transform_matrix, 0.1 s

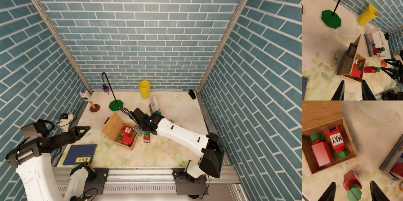R 244 5 176, 38 30 -87, 75 -66 11, 56. L 186 284 270, 70 -42 -57, -1 -81 58, 26. Camera -58 -60 801, 64 -1 -77, -1 -100 1
right matrix: 0.542 0.748 0.383 0.244 0.695 -0.655 0.298 0.005 0.474 0.105 -0.874 0.176; gripper: 0.056
left matrix: 0.712 -0.012 0.702 0.186 0.403 -0.812 -0.422 0.284 0.576 0.583 -0.574 0.270; gripper: 0.026

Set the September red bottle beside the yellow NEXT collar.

right matrix: 0.443 0.875 0.195 0.219 0.846 -0.480 0.230 0.034 0.295 0.063 -0.953 0.154; gripper: 0.055
left matrix: 0.712 -0.013 0.702 0.186 0.402 -0.813 -0.422 0.284 0.576 0.583 -0.573 0.270
